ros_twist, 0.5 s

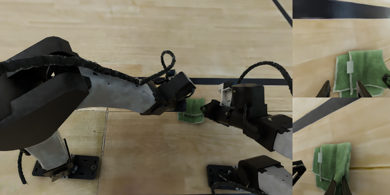R 229 -187 44, 53 32 -79, -11 -89 -43, 9. L 249 -85 40, 41 -45 -79, -13 -89 44, 41. Camera -25 42 562, 48 -1 -88, 6 -100 4

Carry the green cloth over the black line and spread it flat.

right_twist: {linear: {x: 0.000, y: 0.000, z: 0.000}, angular: {x: 0.00, y: 0.00, z: 0.00}}
right_gripper: {position: 0.000}
left_twist: {linear: {x: 0.001, y: 0.001, z: -0.021}, angular: {x: 0.00, y: 0.01, z: 0.01}}
left_gripper: {position: 0.040}
